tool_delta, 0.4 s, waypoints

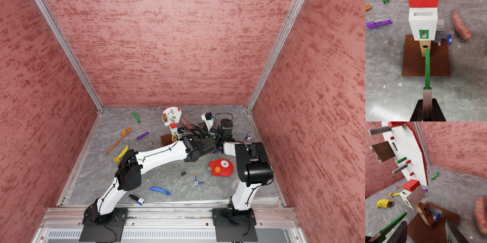R 67 702 530, -90 12 42, 43 29 85, 43. L -1 741 429, -25 74 63, 94 2 35, 9. Camera 889, 0 77 64, 100 0 0

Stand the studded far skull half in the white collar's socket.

R445515491498495506499 L500500500500500500491
